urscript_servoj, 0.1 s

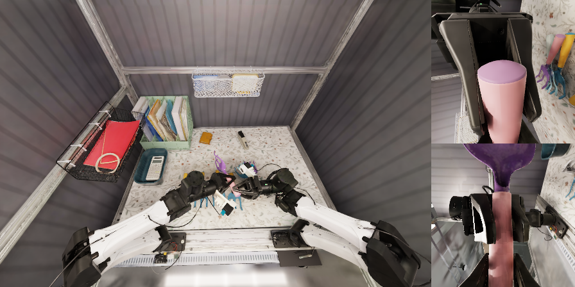R joints 34 62 24 41 -60 92, 150 -21 250, -8 100 3, 0 3 -100, 24. L joints -52 59 37 8 13 98, 193 -10 249, 39 -89 -23, -5 23 -97, 21. Camera -50 59 796, 63 -1 -78, -2 -100 -1
servoj([0.5964, 1.0872, 0.4147, 0.7176, -1.0395, 1.6024]) # right
rq_move(189) # right
servoj([-0.9119, 1.0319, 0.6517, 0.1470, 0.2314, 1.7088]) # left
rq_move(199) # left

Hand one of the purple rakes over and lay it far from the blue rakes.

servoj([0.5830, 1.0829, 0.4142, 0.7300, -1.0536, 1.5990]) # right
rq_move(103) # right
servoj([-0.9115, 1.0449, 0.6706, 0.1450, 0.2219, 1.7136]) # left
rq_move(245) # left
